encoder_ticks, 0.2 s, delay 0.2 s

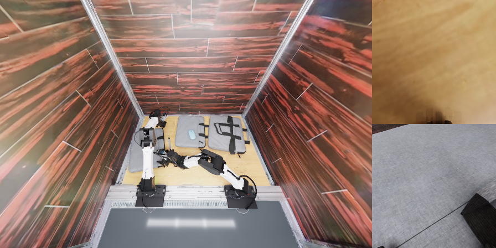R joints 68 139 84 31 -1 -1, 233 276 38, 32 85 -42, 93 -35 0, 82. L joints 2 149 128 -45 11 24, 590 299 18, 39 -18 -90, -40 -92 1, 8. Camera -118 52 907, 63 1 -78, 1 -100 -1
2825,3632,3004,2399,2034,2034,82,2074,3738,3499,1536,2177,2316,8

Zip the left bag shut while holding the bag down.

2825,3648,2999,2369,2034,2034,82,2063,3739,3509,1516,2182,2343,0
